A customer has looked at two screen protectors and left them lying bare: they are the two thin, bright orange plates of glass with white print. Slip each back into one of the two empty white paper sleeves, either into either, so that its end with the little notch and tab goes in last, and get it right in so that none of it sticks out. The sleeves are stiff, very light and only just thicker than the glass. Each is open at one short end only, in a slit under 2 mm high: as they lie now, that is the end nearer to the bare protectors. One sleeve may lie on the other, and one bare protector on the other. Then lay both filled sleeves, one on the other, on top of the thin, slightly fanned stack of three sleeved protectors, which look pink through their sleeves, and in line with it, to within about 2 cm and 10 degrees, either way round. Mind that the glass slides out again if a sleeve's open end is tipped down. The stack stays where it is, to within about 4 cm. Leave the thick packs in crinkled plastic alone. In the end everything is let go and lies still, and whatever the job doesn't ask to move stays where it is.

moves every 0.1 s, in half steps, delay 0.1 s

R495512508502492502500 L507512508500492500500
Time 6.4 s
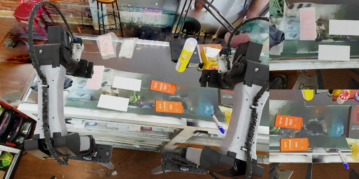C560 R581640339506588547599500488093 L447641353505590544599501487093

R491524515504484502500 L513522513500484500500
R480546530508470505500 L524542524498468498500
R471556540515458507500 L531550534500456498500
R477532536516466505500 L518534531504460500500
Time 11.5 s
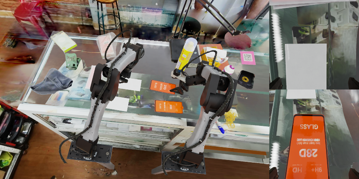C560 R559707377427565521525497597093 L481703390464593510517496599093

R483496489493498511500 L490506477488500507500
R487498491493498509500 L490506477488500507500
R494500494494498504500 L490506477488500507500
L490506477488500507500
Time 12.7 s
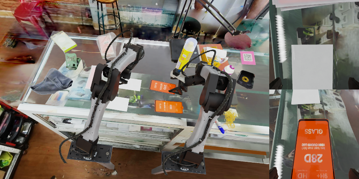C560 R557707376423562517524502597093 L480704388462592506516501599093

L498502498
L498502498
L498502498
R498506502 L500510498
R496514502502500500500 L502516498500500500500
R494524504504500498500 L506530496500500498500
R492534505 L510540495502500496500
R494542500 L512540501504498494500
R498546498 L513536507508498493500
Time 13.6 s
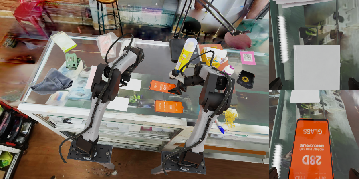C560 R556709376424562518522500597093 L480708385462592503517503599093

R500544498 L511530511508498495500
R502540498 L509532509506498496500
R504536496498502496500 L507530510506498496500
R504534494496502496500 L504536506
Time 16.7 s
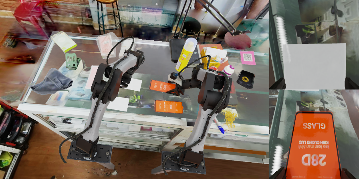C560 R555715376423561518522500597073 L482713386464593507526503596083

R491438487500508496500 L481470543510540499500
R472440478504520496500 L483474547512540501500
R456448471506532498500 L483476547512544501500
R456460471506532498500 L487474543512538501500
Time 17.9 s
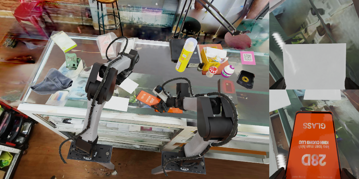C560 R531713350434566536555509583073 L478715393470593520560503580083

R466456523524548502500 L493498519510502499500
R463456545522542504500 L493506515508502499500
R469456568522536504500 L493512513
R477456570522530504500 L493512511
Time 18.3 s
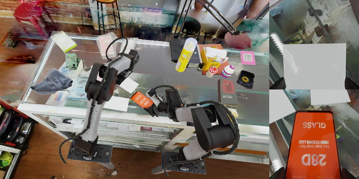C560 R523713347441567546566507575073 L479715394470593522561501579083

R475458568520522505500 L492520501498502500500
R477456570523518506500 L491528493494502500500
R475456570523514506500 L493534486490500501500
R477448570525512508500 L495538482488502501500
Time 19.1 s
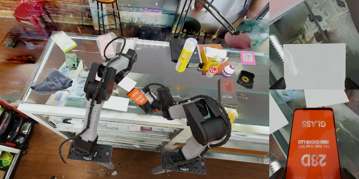C560 R517715351446568549571506571073 L475715396468592524559499581083

R488448555523510508500 L509560451474504496500
R488448553523510508500 L508562449474504496500
R490448553523510508500 L508562449472504496500
R490448553523510508500 L508562447472504496500
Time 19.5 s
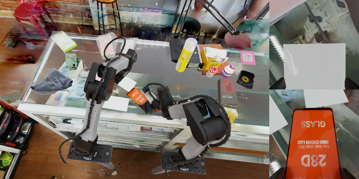C560 R517715351446569549571506570073 L475715396467591524559500581083

R490448553523510510500 L508562447472504496500
R490448553523510508500 L510562447472504496500
R490448553523510508500 L508562447472504496500
R490448551523510508500 L508562447472504496500
R490448551523510510500 L508562447472504496500
R490448551523510508500 L510562447472504496500
R490448551523510508500 L508562447472504496500
R490448551523510508500 L508562447472504496500
R482452563523506508500 L510562447472504496500
R475456574523504508500 L510562447472504496500
R463464593521498509500 L510562447472504496500
R455472601521496507500 L518564441470506494500
R460480591519498507500 L527564432465508490500
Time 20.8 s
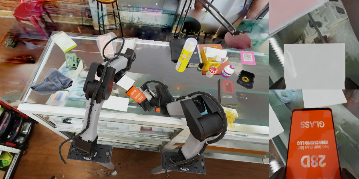C560 R515715355445568548570505572073 L472715398465590526558499582083

R500500500500500500500 L535564429465508488500
R500500500500500500500 L535564429465508486500
R497498508 L533562433467506486500
R498498504 L533562433467506486500
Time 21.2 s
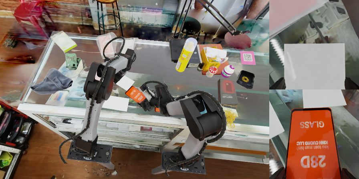C560 R515715355445568548568503574074 L472715398463589526559501581083

R500498504 L533562433467504486500
R500496502 L531562434467504486500
R502494502 L533562433467504486500
R502492502 L533562433467504486500
R502490500 L533562433467504486500
R504490500 L533562433467504486500
R504490500 L533562433467504486500
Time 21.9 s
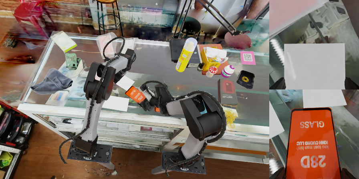C560 R515715355445568548567503574074 L472715398463589526559501581083

R499488512500504504500 L531562434467504486500
R494484523502504504500 L533562433467504486500
R483478545507504508500 L533562433467504486500
R473474568511506511500 L533562433467504486500
R470476578513506513500 L533562433467504486500
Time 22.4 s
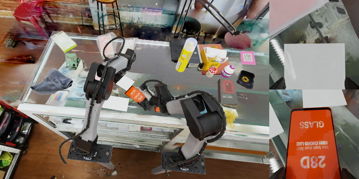C560 R514715357445569547567503574073 L472715398463589526559501581083

R475480564515506511500 L531562436467506486500
R485490537509506507500 L529562436467506486500
R493502519504506506500 L528562438467506486500
R499506508502504504500 L528562438467506486500
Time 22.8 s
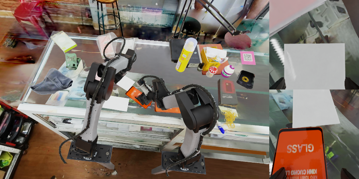C560 R511715365443565550568503574072 L472715398463589526559501581083

R504510502 L528562438467506486500
R506512498500502504506 L528562438467506486500
R508516493500502506506 L530562438467506486500
R513526485496502504500 L527562436467506486500
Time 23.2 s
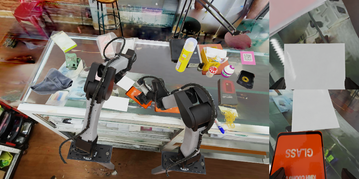C560 R510715366441563551567502574076 L472715398463589526559501581083

R519538479490504501500 L528562438467506486500
R520542474486504497496 L528562438467506486500
R520544472484506495500 L530562438467506486500
R522544472484506495492 L528562438467506486500
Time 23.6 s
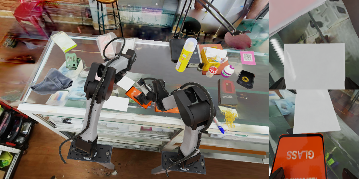C560 R509715366439559552566502575076 L472715398463589526559501581083

R522542474483506493494 L528562438467506486500
R524542474481506493500 L528562438467506486500
R524542474481506493500 L528562438467506486500
R522542474481506493500 L528562438467506486500
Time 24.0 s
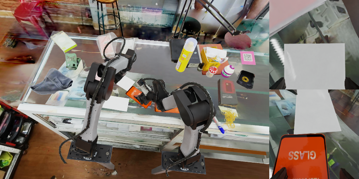C560 R509715366438559552566502576069 L472715398463589526559501581083

R522542472481506493500 L530562438467506486500
R522542472481506493494 L528562438467506486500
R522542472481506493494 L528562438467506486500
R522542472481506493500 L528562438467506486500
R522544474481506493500 L528562438467506486500
R522542472481506493500 L530562438467506486500
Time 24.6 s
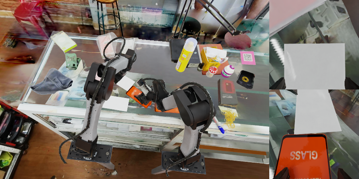C560 R509715366438558552565502576064 L472715398463589526559501581083

R522542474483506493500 L528562438467506486500
R517528481488506495500 L528562438467506486500
R513514489492506497500 L528562438467506486500
R517486491496506500500 L528562438467506486500
R524456492500508502500 L528562438467506486500
R542452471498512502500 L528562438467506486500
R557448460498514502500 L528562438467506486500
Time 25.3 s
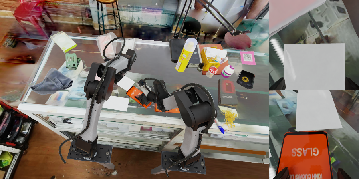C560 R510715364439561551566504575064 L472715398463589526559501581083

R561452462504514504500 L528562438467506486500
R554454474508514503500 L528562438467506486500
R543456483512510505500 L528562438467506486500
R528456498517506507500 L529562436467506486500
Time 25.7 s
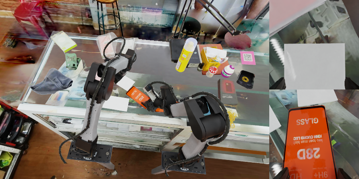C560 R520715354443566549571508570064 L473715398463589526559501581083

R522456502517506507500 L528562438467506486500
R519456507519504507500 L528562438467506486500
R519458507518504505500 L528562438467506486500
R517458509518504505500 L528562438467506486500
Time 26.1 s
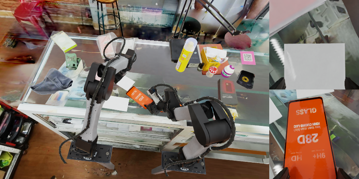C560 R524715350444566550573510568064 L473715398463589526559501581083

R513458511518502505500 L528562438467506486500
R513460511518502505500 L528562438467506486500
R513460511518502503500 L528562438467506486500
R511460511518502503500 L528562438467506486500
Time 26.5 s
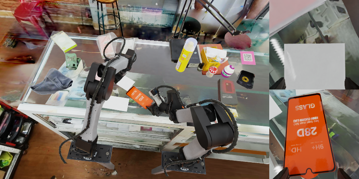C560 R527715348445566551574510567064 L473715398463589526559501581083

R509460513518502503500 L528562438467506486500
R507460518518502503500 L528562438467506486500
R503460520518500503500 L528562438467506486500
R502460522518500503500 L528562438467506486500
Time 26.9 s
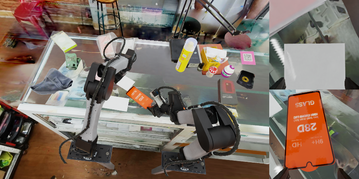C560 R528715346445567551574511566064 L473715398463589526559501581083

R502460522518500503500 L530562438467506486500
R502460522518500503500 L528562438467506486500
R502460524518502505500 L528562438467506486500
R502460524518502505500 L528562438467506486500
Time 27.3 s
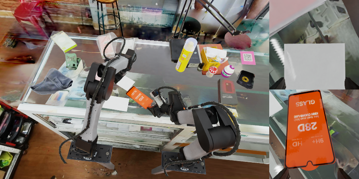C560 R528715346445567550574511567064 L473715398463589526559501581083

R502460524518502505500 L528562438467506486500
R502460524520502503500 L528562438467506486500
R500460524520502503500 L530562438467506486500
R500460524520502505500 L528562438467506486500
R502460524520502505500 L528562438467506486500
R502460526520502503500 L528562438467506486500
R500460524518502503500 L528562438467506486500
R502460526518502503500 L528562438467506486500
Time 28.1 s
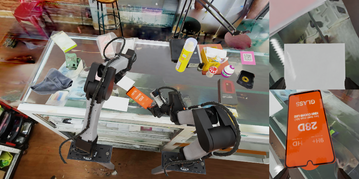C560 R528715346445567550574511567064 L473715398463589526559501581083

R502460526518502503500 L528562438467506486500
R500460526518502503500 L528562438467506486500
R500460526518502503500 L528562438467506486500
R500460526518502503500 L528562438467506486500
R502460526518502503500 L528562438467506486500
R502460526518502503500 L528562438467506486500
R500462526518502503500 L528562438467506486500
R500464524518502503500 L528562438467506486500
R500464524518502503500 L528562438467506486500
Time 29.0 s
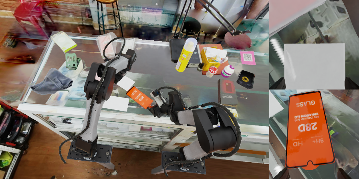C560 R528714346445566551574510567064 L473715398463589526559501581083

R502464524518502503500 L528562438467506486500
R500456524518502503500 L528562438467506486500
R500448524518502503500 L528562438467506486500
R500434524518502503529 L528562438467506486500
R500426526516500503529 L528562438467506486500
R488432533516498503516 L530562438467506486500
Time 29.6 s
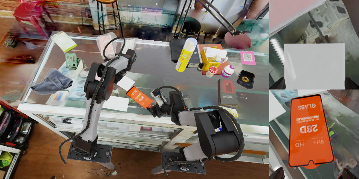C560 R528711345445566551574510567084 L473715398463589526559501581083

R479438540516494501500 L530562438467506486500
R465454541516490499500 L528562438467506486500
R455462541518488499500 L528562438467506486500
R453470541518486497500 L528562438467506486500
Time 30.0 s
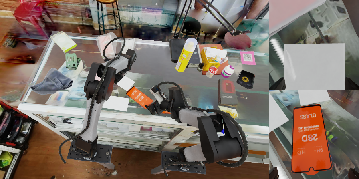C560 R526707348444565550572509569092 L473715398463589526559501581083

R461474543518490497500 L528562438467506486500
R469468544520492497500 L528562438467506486500
R475470542520494499500 L528562438467506486500
R479476540520496499500 L528562438467506486500
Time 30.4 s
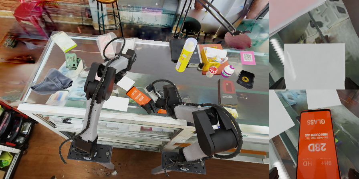C560 R520708349442567546568509573092 L473715398463589526559501581083

R484478535518498501500 L530562438467506486500
R486476535520498501500 L530562438467506486500
R489472539522500502500 L528562438467506486500
R489470541524500504500 L528562438467506486500
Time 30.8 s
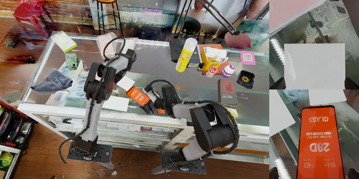C560 R519711349442569544567509574092 L473715398463589526559501581083

R489470539524500504500 L528562438467506486500
R489470537524500504500 L528562438467506486500
R490468535522500502500 L528562438467506486500
R492470531520500503500 L528562438467506486500
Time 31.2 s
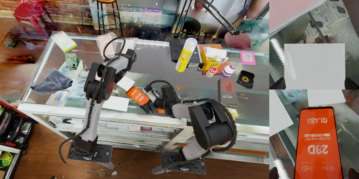C560 R519711351442568545567508574092 L473715398463589526559501581083

R492470529520500503500 L528562438467506486500
R492468531520500503500 L528562438467506486500
R492470529520500503500 L528562438467506486500
R492470529520500503500 L528562438467506486500
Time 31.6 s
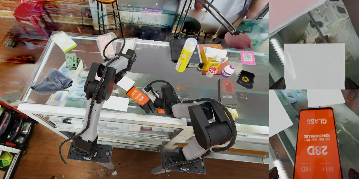C560 R519711351442567545567508574092 L473715398463589526559501581083

R492470529518500503500 L528562438467506486500
R492470527518500503500 L528562438467506486500
R492470527518500503500 L528562438467506486500
R492470527518500503500 L528562438467506486500
R492470527518500503500 L528562438467506486500
R492470527518500503500 L527562436467506486500
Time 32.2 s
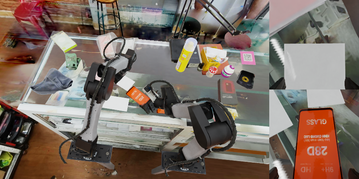C560 R519711351441567546567508574092 L473715398463589526559501581083

R494472527518500503500 L528562438467506486500
R496476522514500501500 L528562438467506486500
R497482516510500501500 L528562438467506486500
R497486512508500499500 L528562438467506486500
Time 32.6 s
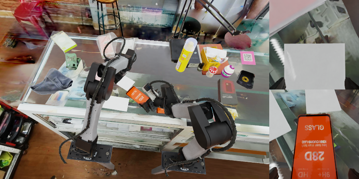C560 R518709353441565549567505574092 L473715398463589526559501581083

R497486512508500501500 L528562438467506486500
R497486510506500502500 L528562438467506486500
R499486510506500502500 L528562438467506486500
R499488508 L528562438467506486500
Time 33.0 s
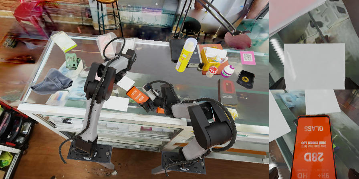C560 R518709353441564549567504575092 L473715398463589526559501581083

R499488508 L528562438467506486500
R499488508 L528562438467506486500
R499488508 L527562436467506486500
R499488508 L528562438467506486500
R499488508 L528562438467506486500
R499490508 L528562438467506486500
R498490506 L528562438467506486500
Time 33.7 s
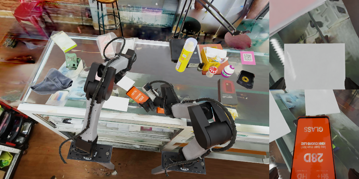C560 R518709354441564550566503575092 L473715398463589526559501581083

R498492506 L528562438467506486500
R496496506 L528562438467506486500
R496502506 L528562438467506486500
R494514504502498498500 L528562438467506486500
R492526503 L528562438467506486500
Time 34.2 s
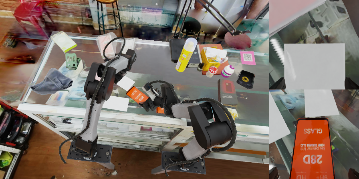C560 R518708354441563551566503575092 L473715398463589526559501581083

R494536500 L528562438467506486500
R496536500 L528562438467506486500
R500532500 L528562438467506486500
R502530496 L528562438467506486500
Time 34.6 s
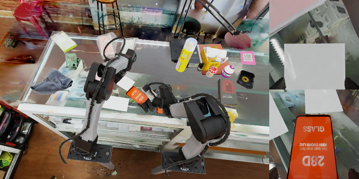C560 R517713355441563550566502575092 L473715398463589526559501581083

R509538481492502497500 L528562438467506486500
R516544469485502493500 L528562438467506486500
R523554454477504488500 L528562438467506486500
R528564444469506486500 L530562438467506486500
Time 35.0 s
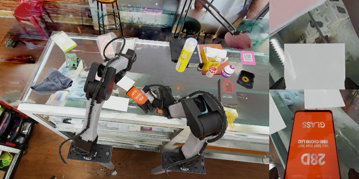C560 R517715354441564550566502575092 L473715398463589526559501581083

R530564442467506486495 L528562438467506486500
R528564440467506486495 L528562438467506486500
R528564440467506488491 L528562438467506486500
R526562442467506488494 L528562438467506486500
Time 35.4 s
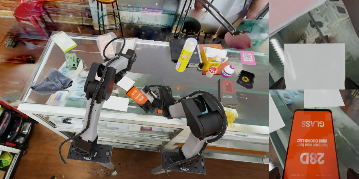C560 R517716354442564550566500575087 L473715398463589526559501581083

R526562442467504488491 L528562438467506486500
R526562442467504488494 L528562438467506486500
R526562442467506488491 L528562438467506486500
R524562442467506488494 L528562438467506486500
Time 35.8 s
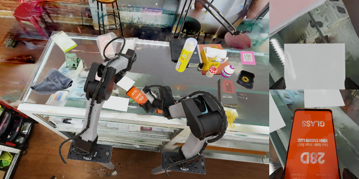C560 R517716354442564550566500575076 L473715398463589526559501581083

R526562442467506488500 L528562438467506486500
R526562444467506488500 L528562438467506486500
R522554448471504490500 L528562438467506486500
R519546455473504492500 L528562438467506486500
R510518473484502497500 L528562438467506486500
R502490494496502502500 L528562438467506486500
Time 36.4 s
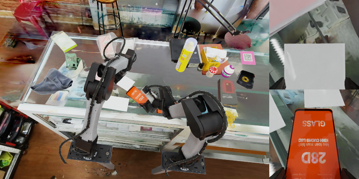C560 R517716354442564550566500575073 L473715398463589526559501581083

R500466496496502502500 L528562438467506486500
R498438502500500504500 L528562438467506486500
R496422506 L528562438467506486500
R495424510 L528562438467506486500
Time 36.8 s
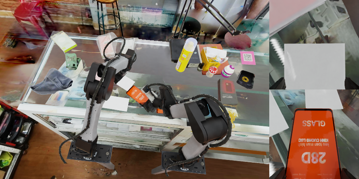C560 R517710354442563551566500575073 L473715398463589526559501581083

R493458511494500502500 L528562438467506486500
R491490509488500501500 L528562438467506486500
R487510513488500501500 L528562438467506486500
R483518519488500501500 L528562438467506486500
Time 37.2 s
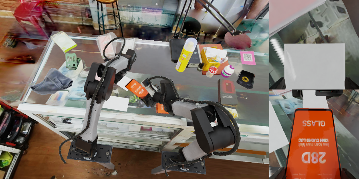C560 R516702358441561553566498575073 L473715398463589526559501581083

R481520521490500501500 L528562438467506486500
R484516523492502501500 L528562438467506486500
R487510519492502503500 L528562438467506486500
R491508517494502502500 L528562438467506486500
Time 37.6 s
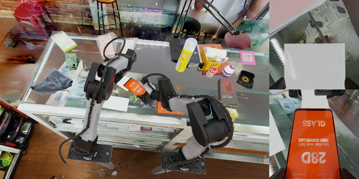C560 R513704362441563551565499576073 L473715398463589526559501581083

R493508515494502502500 L528562438467506486500
R491508515494502502500 L530562438467506486500
R489508517494502502500 L528562438467506486500
R489506515 L528562438467506486500
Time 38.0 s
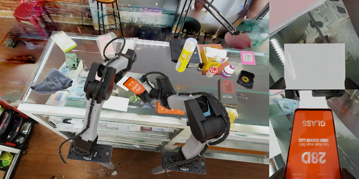C560 R513705364441563551565500576073 L473715398463589526559501581083

R491506513 L528562438467506486500
R493506509 L528562438467506486500
R496506504 L528562438467506486500
R496506502 L528562438467506486500
